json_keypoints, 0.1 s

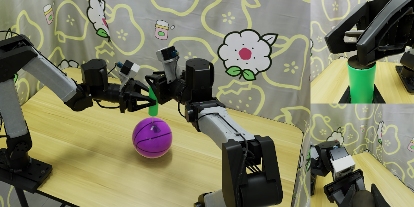R 242 -34 301, 42 90 -14, 91 -42 -3, 27. L 237 -40 227, 14 -99 2, -99 -14 0, 30. Camera -552 -379 907, 72 30 -63, 40 -92 1
{"right": {"points": [191.9, -141.7, 317.2, 220.7, -24.0, 301.2, 263.0, -43.8, 300.0]}, "left": {"points": [219.4, 78.5, 224.3, 212.0, -43.8, 226.8, 261.6, -36.5, 227.0]}}

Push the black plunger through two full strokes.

{"right": {"points": [192.4, -141.0, 313.2, 233.6, -29.4, 294.7, 251.6, -38.0, 294.0]}, "left": {"points": [220.9, 79.1, 229.3, 226.1, -41.0, 235.1, 245.9, -38.5, 235.6]}}
